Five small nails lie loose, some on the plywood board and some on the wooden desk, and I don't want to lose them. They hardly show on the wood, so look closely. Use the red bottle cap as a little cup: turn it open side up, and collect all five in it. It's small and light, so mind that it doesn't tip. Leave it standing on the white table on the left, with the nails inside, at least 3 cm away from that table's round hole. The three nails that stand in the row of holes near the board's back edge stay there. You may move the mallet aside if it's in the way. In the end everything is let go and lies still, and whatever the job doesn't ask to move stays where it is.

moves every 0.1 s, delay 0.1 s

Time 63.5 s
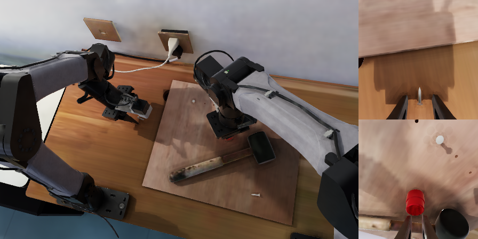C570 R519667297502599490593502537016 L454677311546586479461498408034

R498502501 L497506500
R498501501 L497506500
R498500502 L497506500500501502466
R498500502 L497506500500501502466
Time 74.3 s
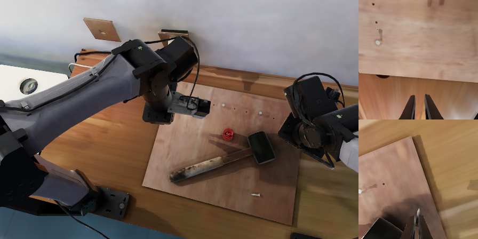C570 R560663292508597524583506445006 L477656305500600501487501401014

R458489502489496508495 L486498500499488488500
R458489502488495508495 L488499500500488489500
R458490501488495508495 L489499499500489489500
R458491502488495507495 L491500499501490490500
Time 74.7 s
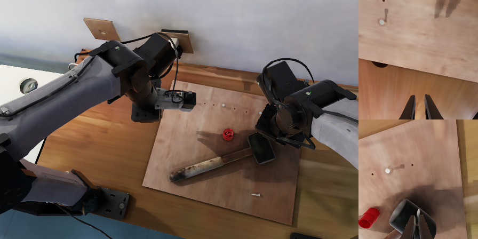C570 R545662294499599511587506451006 L470657307505600500500500400014

R458492501487495507495 L493499499501491490500
R461492500488495506495 L496499499501493490500
R473492498490497505495 L499498499501495491500
R479494496491498504495 L500498498501496492500
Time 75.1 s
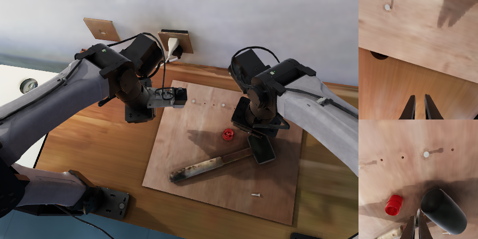C570 R531662296493600499590506456006 L466658308508600501508500400014

R483495497492498503495 L502497497501497492500
R483497499493498503495 L501497496501497493500
R485497499494498503495 L501497497501497493500
R488497498495498502495 L502497497501498493500
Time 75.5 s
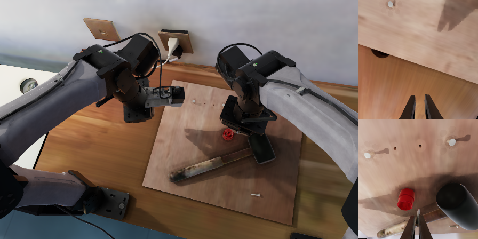C570 R524663296490599490591505458006 L466659308510600501510500401014

R490495499496498502495 L502497497501498493500
R491495500497498502495 L502497496501498493500
R492495500497498502495 L502496496501498493500
R492496500497498501495 L502496496501498493500
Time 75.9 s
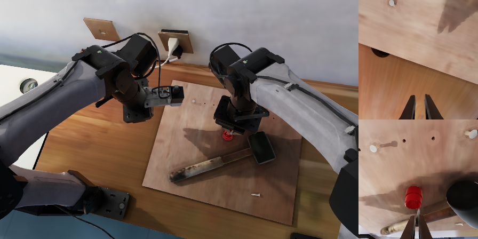C570 R520664296488598486591505459006 L465659308510599501511500401014

R493496500497498501495 L502496497501498493500
R495495500 L502497497501499495500
R499494499 L503498499500499497500
R501494499 L502500499
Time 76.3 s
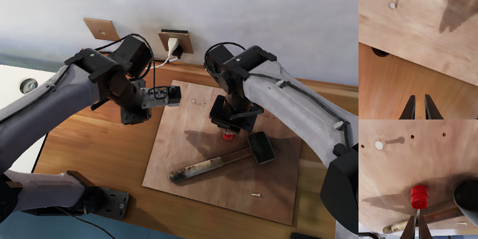C570 R518664296487598483592505460006 L465658307515599502513500401014

R501494500
R501494500
R501494501
R501496501
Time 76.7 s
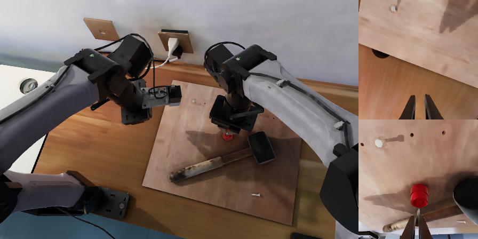C570 R518664296487598482592505460006 L466658307516599502513500401014

R501497500
R501498501
R500498501
R500498501
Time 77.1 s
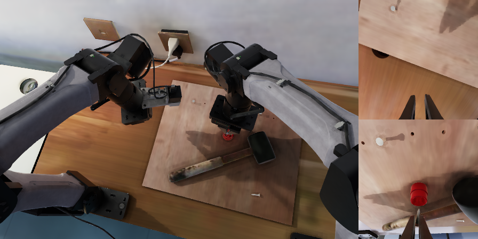C570 R518663296488598482592505461006 L466658307516599502513500401014

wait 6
R502500502
R503500503
R502500502
R502500502
R502500502
R502500502
R502500502
R502500502
R502507501498501499495
R501514501497501498495
R500513500497501498495
R500513500497501498495
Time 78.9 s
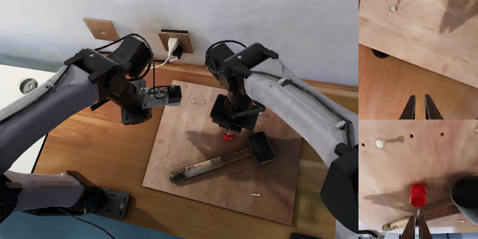C570 R519664296488598482592504461006 L466658307516599502513500401014

R500511500497501498495
R499509500
R500509500498500499514
R500509499498500499509
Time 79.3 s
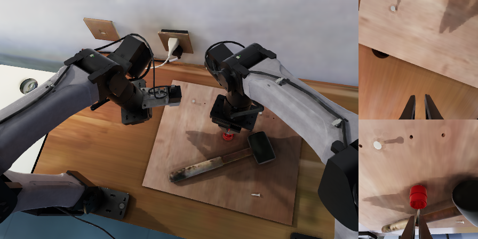C570 R519664296488597481592504461007 L466658307516599502513500401014

R500508499498500499505
R500506499
R500503500
hold
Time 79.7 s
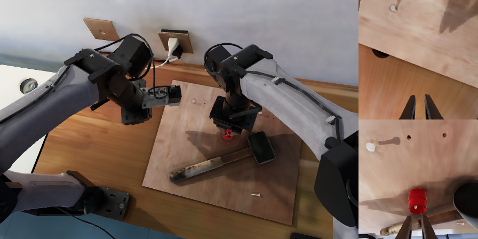C570 R519667296489597479592502461015 L466658307516599502514500401014

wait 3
R500491500502500501500
R500482501505500503500
R512475498507501501500 L511497492500501499520
R525468495510501500500 L522493484501502498520
R529467495511500499500 L525492482501502498510
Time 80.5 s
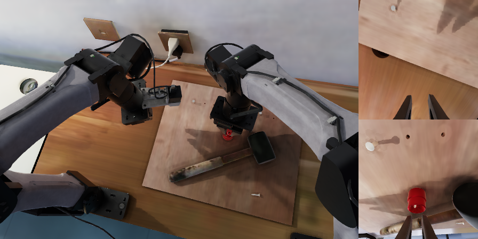C570 R520665295489597480592502461015 L467658306516599502513500401029

R536471496512500498500 L528491480501502497500
R541480496513499496500 L529491480502500497500
R548487493513498494500 L533491479502500496500
R538488498512498495500 L528490484502499496500
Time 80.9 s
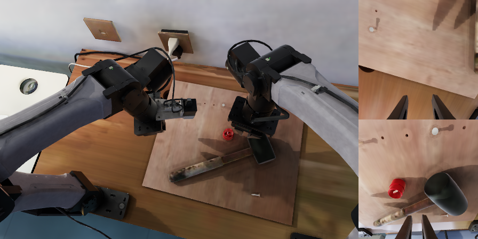C570 R530659292489598485591504459015 L475658298515599500507499400034

R537488502514497495500 L529491486503498496500
R538490502515497495500 L533491485503499496500
R546492498515498494500 L540492481503500495500
R534491502514498495500 L533492488502499495500
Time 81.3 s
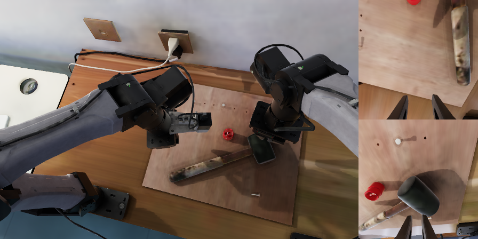C570 R542657289492599491591503459015 L483658290516599499505499400034

R531491504514497495500 L534492490502498494500
R531494504514497495500 L538491488503498494500
R537496500513497495500 L544492484503500494500
R530494503512498495500 L537491488503500494500
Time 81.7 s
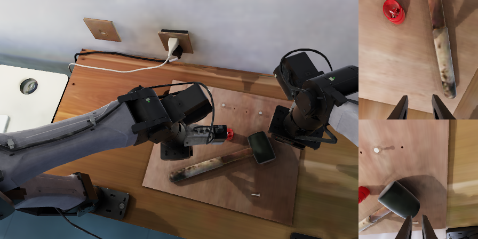C570 R552656287495600498591504459015 L492659284517599499503499400034

R526494505513497495500 L536492489502499494500
R525497505512497495500 L538493487502499494500
R529499501512497494500 L545494483502500493500
R525496504511498495500 L538493486502500493500
